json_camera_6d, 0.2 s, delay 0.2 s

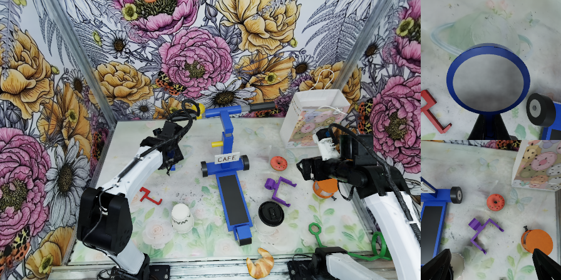R 342 79 711, -14 -3 99, 98 -16 14, 94. L -164 79 864, -10 21 97, 90 -39 18, 11. Camera 860, 0 -64 -77
{"right": {"position": [0.342, 0.079, 0.711], "rotation": [-0.149, -0.988, -0.050, 0.978, -0.155, 0.139], "gripper": 0.094}, "left": {"position": [-0.164, 0.079, 0.864], "rotation": [-0.420, -0.895, 0.152, 0.902, -0.393, 0.180], "gripper": 0.011}}

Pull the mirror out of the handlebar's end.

{"right": {"position": [0.342, 0.079, 0.711], "rotation": [-0.149, -0.988, -0.049, 0.978, -0.155, 0.139], "gripper": 0.094}, "left": {"position": [-0.139, 0.149, 0.887], "rotation": [-0.406, -0.743, 0.532, 0.914, -0.313, 0.260], "gripper": 0.000}}
